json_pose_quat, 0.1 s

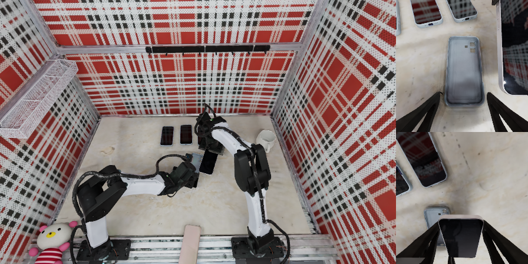R 415 -146 89, 19 -8 -98, -34 -94 1, 71. L 316 -27 27, 62 -27 -74, -34 -94 6, 83. Camera -119 -69 881, 64 -1 -77, -1 -100 0
{"right": {"position": [0.415, -0.146, 0.089], "rotation": [0.023, 0.980, -0.169, 0.098], "gripper": 0.071}, "left": {"position": [0.316, -0.027, 0.027], "rotation": [0.088, 0.920, -0.153, 0.351], "gripper": 0.083}}

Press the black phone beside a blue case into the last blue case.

{"right": {"position": [0.414, -0.145, 0.094], "rotation": [0.016, 0.980, -0.173, 0.102], "gripper": 0.060}, "left": {"position": [0.303, -0.016, 0.017], "rotation": [0.070, 0.909, -0.161, 0.377], "gripper": 0.082}}
